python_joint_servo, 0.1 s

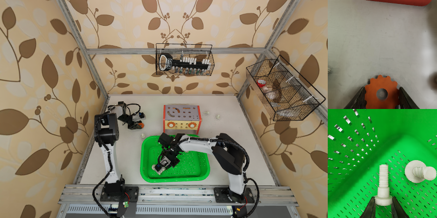R joints 58 115 75 -44 -27 -76, 138 61 24, -34 34 -88, 70 72 1, 23. L joints 6 131 94 -52 40 89, 437 247 14, 8 -63 -77, -99 -12 0, 50. Camera -112 57 875, 63 2 -77, 1 -100 -1
right.servo_j([1.011, 2.002, 1.312, -0.761, -0.471, -1.329])
right.gripper.move(0.023)
left.servo_j([0.110, 2.281, 1.640, -0.912, 0.704, 1.559])
left.gripper.move(0.050)

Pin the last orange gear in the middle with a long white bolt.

right.servo_j([0.996, 1.972, 1.346, -0.829, -0.473, -1.345])
right.gripper.move(0.000)
left.servo_j([0.125, 2.233, 1.648, -0.963, 0.707, 1.556])
left.gripper.move(0.009)
